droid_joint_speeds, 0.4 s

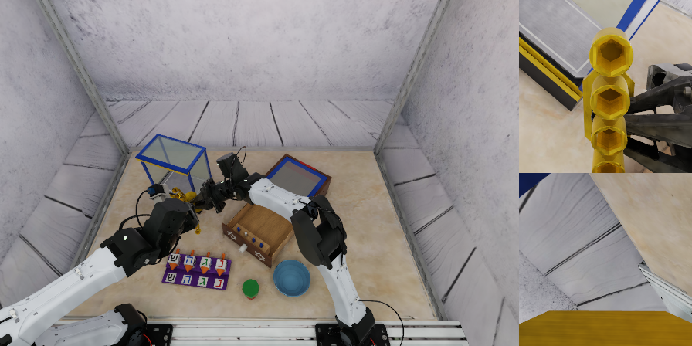R joints 42 127 103 -15 -50 94, 341 169 165, -14 90 -40, -53 -41 -74, 13. L joints -41 58 49 -33 -32 -52, 281 176 217, 83 -2 -56, 23 -90 37, 59. Camera -141 -46 879, 65 0 -76, 0 -100 0

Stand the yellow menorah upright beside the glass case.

[0.00, 0.00, 0.00, 0.00, 0.00, 0.00, 1.00, 0.01, 0.00, -0.01, 0.02, 0.01, 0.01, 0.35]
